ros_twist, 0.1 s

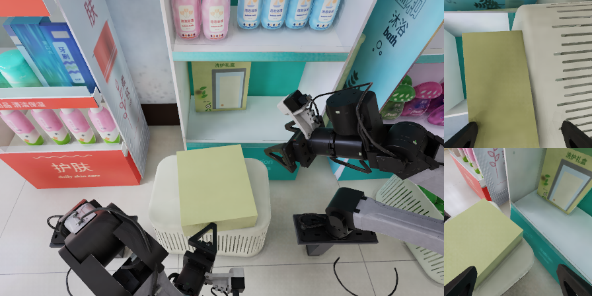R 135 -150 238, 52 64 -57, 78 -63 0, 91. L -34 12 54, 90 -39 -20, -17 11 -98, 92. Camera -245 -2 724, 59 -2 -81, -2 -100 2

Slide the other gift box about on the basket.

right_twist: {linear: {x: 0.000, y: 0.000, z: 0.000}, angular: {x: 0.00, y: 0.00, z: 0.00}}
right_gripper: {position: 0.092}
left_twist: {linear: {x: 0.001, y: 0.001, z: 0.015}, angular: {x: 0.00, y: 0.00, z: 0.00}}
left_gripper: {position: 0.067}
